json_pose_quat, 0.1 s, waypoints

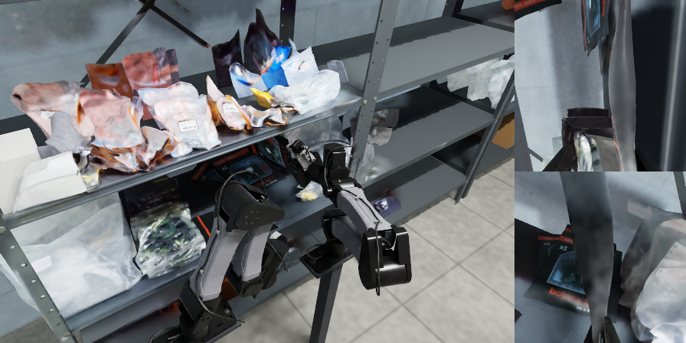R 253 -245 174, 97 11 -21, 18 -92 36, 3. L 176 -6 50, 98 -19 -10, -10 5 -99, 48. Camera -467 357 856, 66 -43 -61, -55 -84 0
{"right": {"position": [0.253, -0.245, 0.174], "rotation": [0.084, 0.755, 0.188, 0.623], "gripper": 0.003}, "left": {"position": [0.176, -0.006, 0.050], "rotation": [0.432, -0.463, 0.581, -0.511], "gripper": 0.048}}

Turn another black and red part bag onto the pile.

{"right": {"rotation": [0.082, 0.758, 0.187, 0.620], "gripper": 0.000}, "left": {"position": [0.176, -0.006, 0.048], "rotation": [0.432, -0.459, 0.585, -0.511], "gripper": 0.085}}
